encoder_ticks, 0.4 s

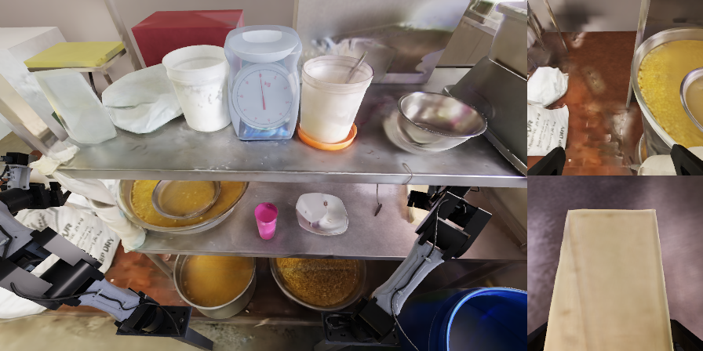R joints -44 134 95 -10 -18 -21, 459 -674 27, 67 -20 -72, -29 -96 -1, 91. L joints 64 90 96 -60 50 47, 273 584 324, 85 1 -53, 0 -100 -1, 92. Camera -117 -51 810, 67 4 -74, 4 -100 -3
1549,3567,3123,1937,1839,1814,91,2778,3067,3139,1370,2620,2582,92

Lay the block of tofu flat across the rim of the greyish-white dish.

1549,3567,3123,1939,1839,1814,86,2778,3067,3139,1370,2620,2582,92
